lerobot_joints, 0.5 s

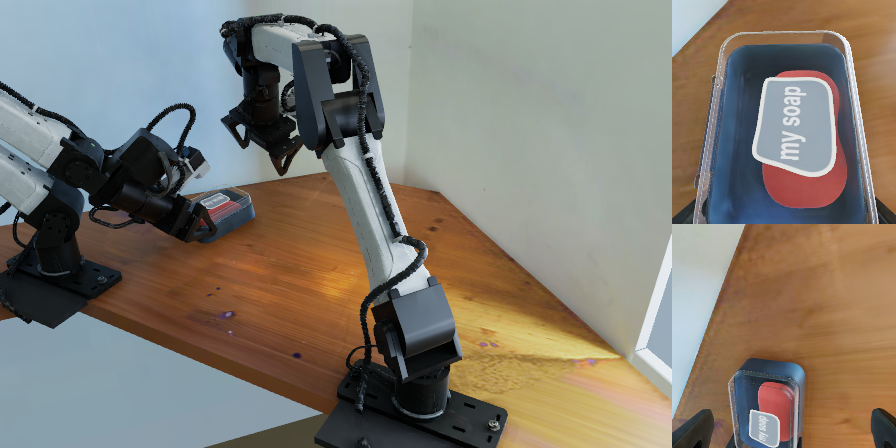R joints 55 134 132 -69 5 68, 310 117 127, 25 22 -94, -20 -94 -27, 94. L joints -49 49 6 -6 -27 -25, 200 198 26, 73 -15 -67, -21 -98 -2, 84. Camera -513 -475 571, 76 41 -50, 47 -88 -1
{"right_j1.pos": 55.5, "right_j2.pos": 133.8, "right_j3.pos": 131.6, "right_j4.pos": -68.9, "right_j5.pos": 4.7, "right_j6.pos": 68.1, "right_grip.pos": 100, "left_j1.pos": -48.8, "left_j2.pos": 48.5, "left_j3.pos": 6.1, "left_j4.pos": -5.6, "left_j5.pos": -26.8, "left_j6.pos": -25.4, "left_grip.pos": 89}

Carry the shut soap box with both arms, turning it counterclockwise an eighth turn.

{"right_j1.pos": 55.5, "right_j2.pos": 134.2, "right_j3.pos": 131.6, "right_j4.pos": -68.9, "right_j5.pos": 4.7, "right_j6.pos": 68.1, "right_grip.pos": 100, "left_j1.pos": -49.0, "left_j2.pos": 48.5, "left_j3.pos": 6.0, "left_j4.pos": -5.8, "left_j5.pos": -27.1, "left_j6.pos": -25.3, "left_grip.pos": 100}
